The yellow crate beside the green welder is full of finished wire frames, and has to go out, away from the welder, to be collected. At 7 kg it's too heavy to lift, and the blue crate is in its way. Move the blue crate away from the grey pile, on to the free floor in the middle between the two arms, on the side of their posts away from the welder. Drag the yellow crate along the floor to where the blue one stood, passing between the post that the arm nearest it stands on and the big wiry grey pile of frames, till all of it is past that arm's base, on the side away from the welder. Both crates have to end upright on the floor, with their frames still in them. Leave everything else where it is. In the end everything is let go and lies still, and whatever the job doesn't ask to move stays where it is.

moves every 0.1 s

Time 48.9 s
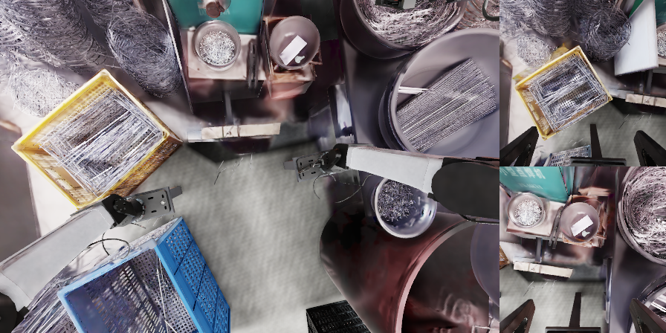C584 R570566325488589543597502523095 L400565285488589545598502521095

R493507497500496498500
R487514493499492497500
R478523488499487495500
R474524485500483494500
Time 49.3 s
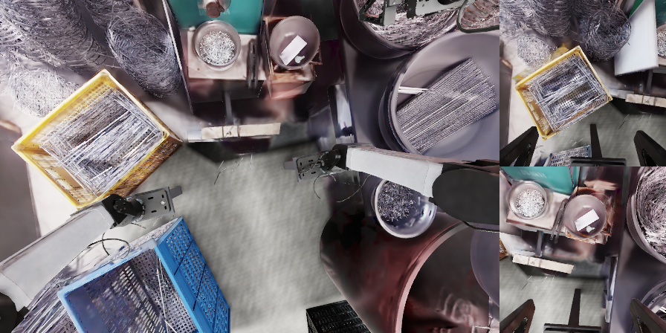C584 R565572323487591538595501530095 L400565285488589545598502521095

R477519488502484494500
R478518489502483494500
R477520489503482493500
R480518489502484494500
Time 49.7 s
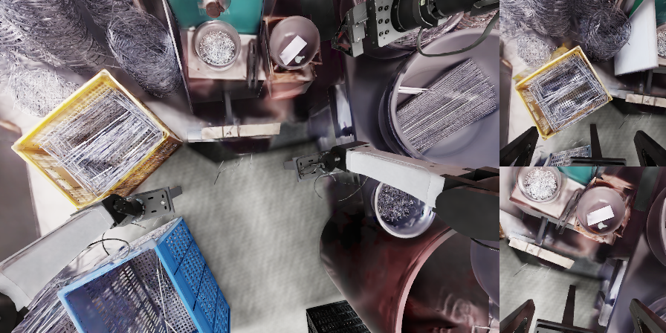C584 R557581318485593534588497547095 L400565285488589545598502521095

R479518487502483495500
R478518487503482495500
R481515488503484496500
R480515485503482496500
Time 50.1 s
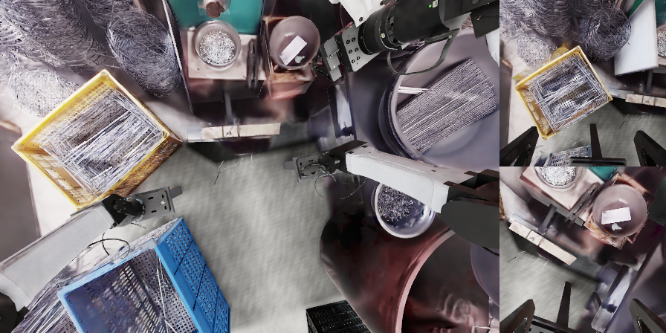C584 R550588313484594531578493562095 L400565285488589545598502521095

R478516484503480496500
R482513487503484497500
R481514485502482497500
R479515484503480497500
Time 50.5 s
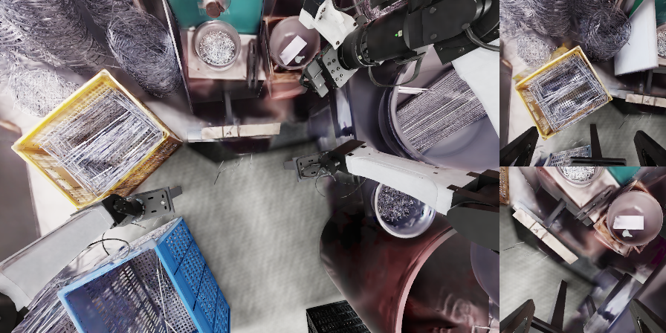C584 R544594308482594528565490575095 L400565285488589545598502521095

R473520477502476497500
R472521475502474497500
R473520476503474497500
R472520476503474498500
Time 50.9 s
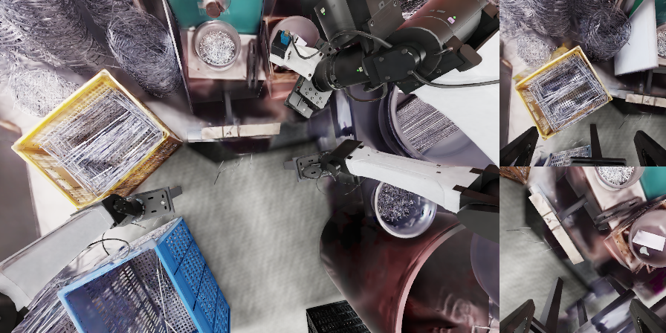C584 R535602299478595522542488590095 L400565285488589545598502521095

R473519476503474498500
R473518476503474498500
R473516474503474498500
R474516472503474498500
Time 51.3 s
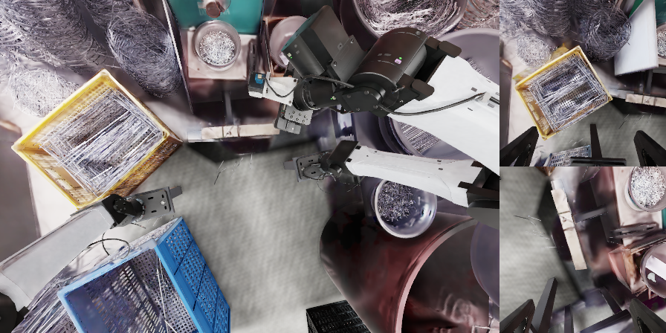C584 R526608290475595518516486598095 L400565285488589545598502521095

R476515470503474498500
R477513469503474498500
R478512468503474499500
R479511468503474499500
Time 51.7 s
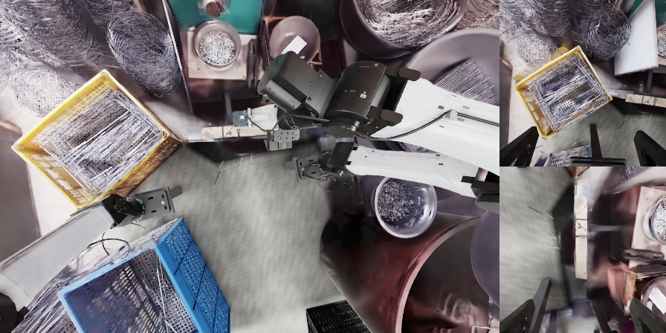C584 R519612280471595512488484598095 L400565285488589545598502521095

R480511467503474499495
R479510466503474499495
R479510465503474499495
R480510465504474499500
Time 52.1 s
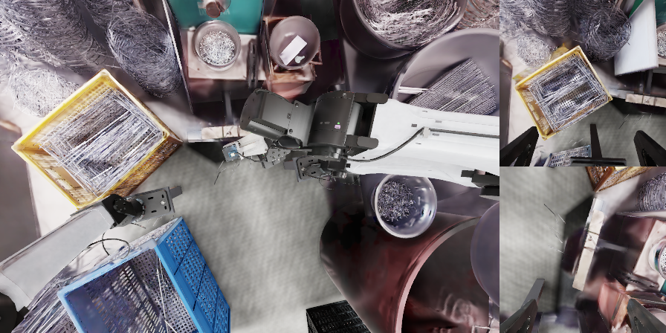C584 R512615268469595507462481591089 L400565285488589545598502521095

R480510464504474499500
R480510464504474499500
R479509463504475500500
R477507463504475501500
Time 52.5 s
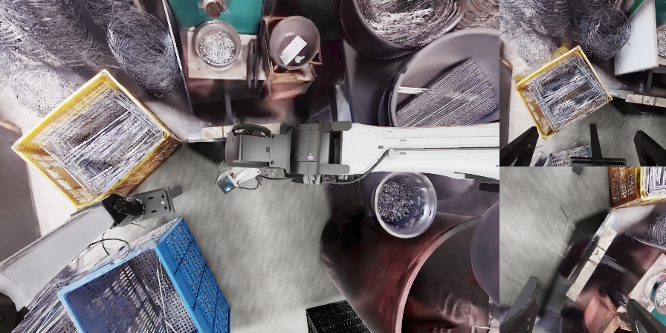C584 R507620256471596501439480576089 L400565285488589545598502521095

R481501474503482502500
R480498473502483503493
R478498469502482504493
R480499468502482503500
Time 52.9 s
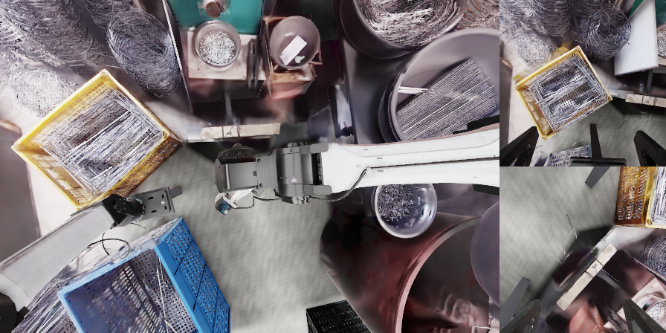C584 R502621247469595498426477563082 L400565285488589545598502521095

R480500466502482503495
R479500464502482504495
R479499464502483504500
R479500461502482505495
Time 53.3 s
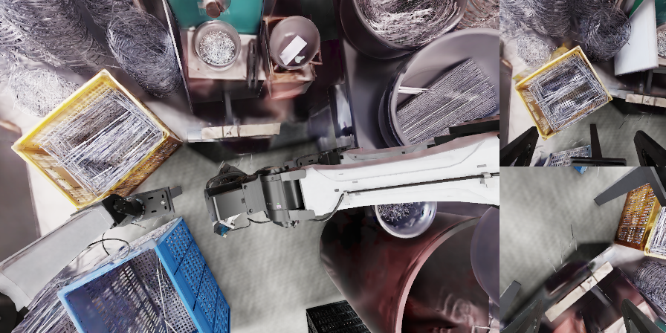C584 R497623236468595494416475549077 L400565285488589545598502521095

R479500461502482505495
R479500461502482505500
R478500459502482505495
R478500458502482505495
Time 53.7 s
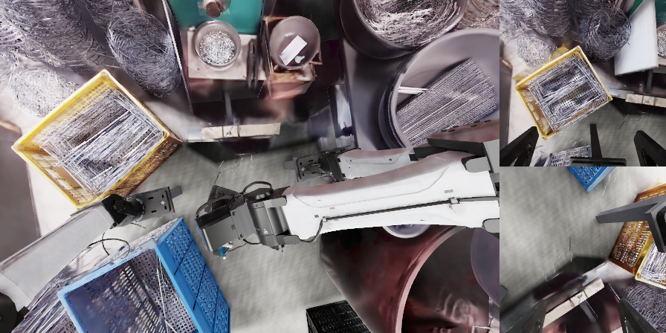C584 R491625224466594490410471533071 L400565285488589545598502521095

R479500459501483505500
R479501458501483505500
R480502458502482505500
R480503457502482505500
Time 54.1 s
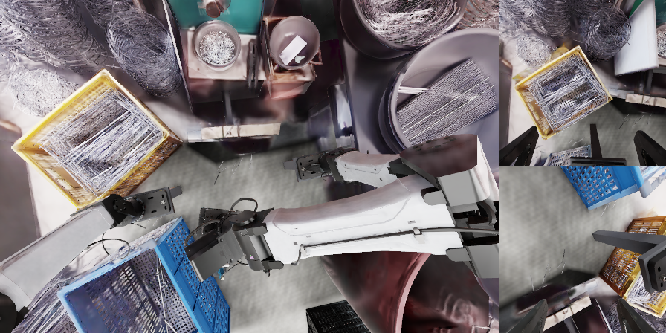C584 R485627211465592485407467517070 L400565285488589545598502521095

R482504456501483505493
R483505456501483506493
R483506456501484506500
R484508455500485507500
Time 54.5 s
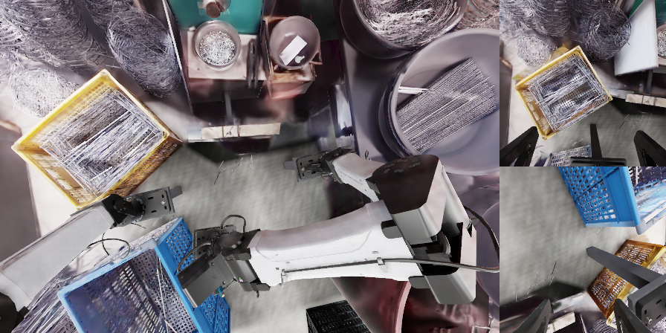C584 R481629198463591481407462501063 L400565285488589545598502521095

R484509455500486507500
R485509455499486508500
R484510454499487508500
R485510453499488509500
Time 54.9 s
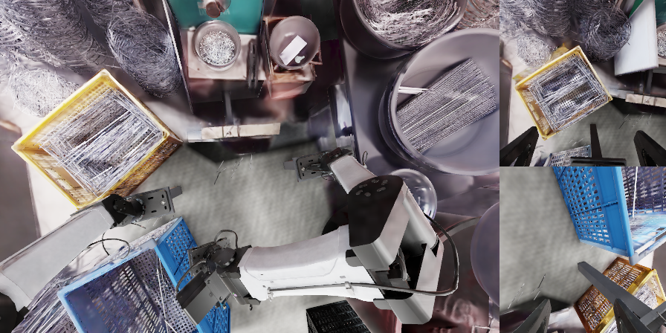C584 R477634185460588475410457490063 L400565285488589545598502521095

R485511453498488510500
R489507466499492508500
R488507467498492508500
R486507463498492509500
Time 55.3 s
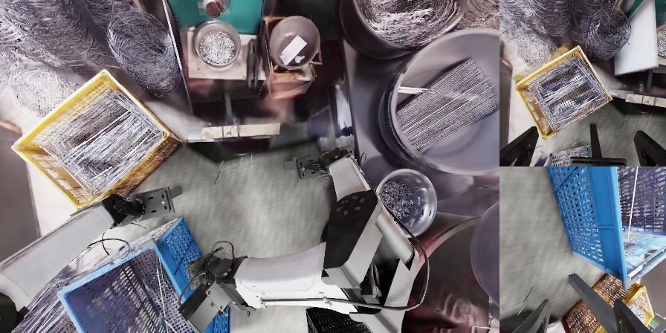C584 R474638175457585471415451483063 L400565285488589545598502521095

R485510455498491510500
R490509464499492507500
R492510465499492507500
R489509463498492508500
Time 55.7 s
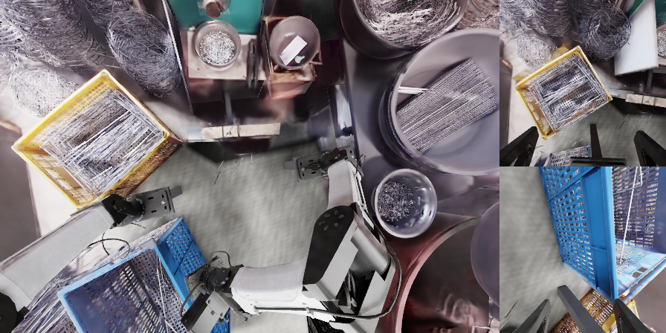C584 R472642164454582466420445477063 L400565285488589545598502521095

R487511458497491509500
R491510465498492508500
R494509470499493507500
R493506473499494506500
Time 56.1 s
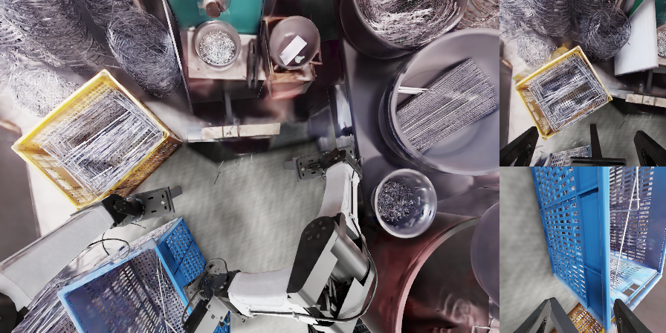C584 R470646155451578461425440472063 L400565285488589545598502521095

R492504473498495506500
R494505476498495506500
R496506480499496505500
R496506483499496504500
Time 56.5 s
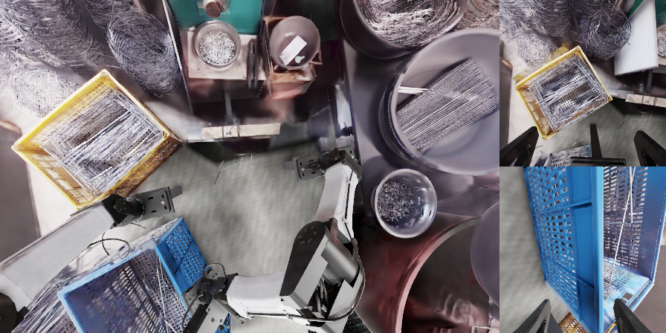C584 R468647149450576458429436471063 L400565285488589545598502521095

R496504484499497503500
R496503485499497503500
R497504484500496503500
R498505484500496503500
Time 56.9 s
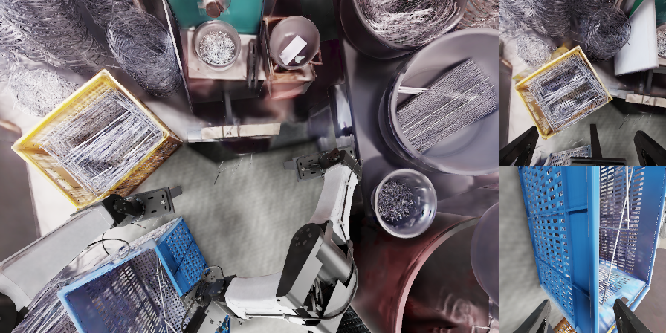C584 R466648146449574457431434470063 L400565285488589545598502521095

R500505488500497502500
R501504491
R500503493
R500503493
R500503493
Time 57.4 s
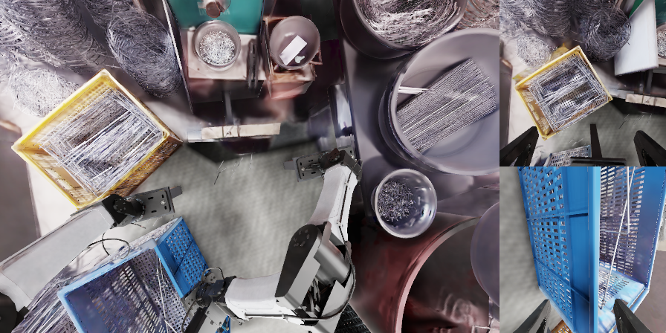C584 R466648145449574456431434469063 L400565285488589545598502521095

R500502494
R500503495
R500502497
hold
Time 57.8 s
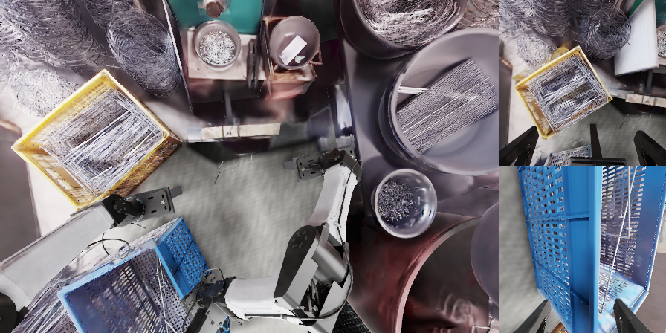C584 R467649144449574456432434468063 L400565285488589545598502521095

hold
hold
hold
R495507496
R490515492
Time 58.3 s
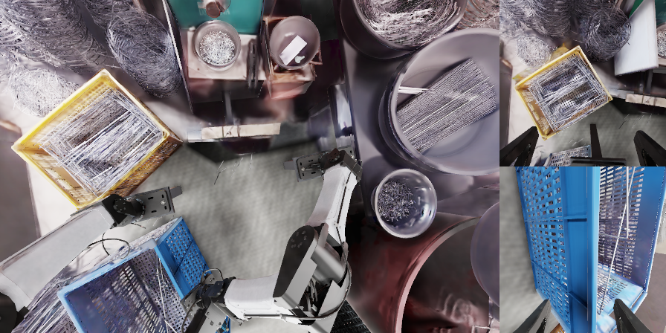C584 R465650143448573455433433469063 L400565285488589545598502521095

R484524487
R483530488501500500500
R485529490
R492521498
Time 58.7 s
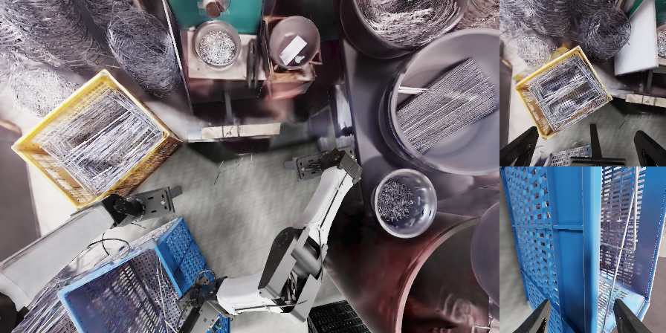C584 R460657137447571454435431469063 L400565285488589545598502521095

R493516499502500498500
R493512500
R491513498
R494516502503501498500
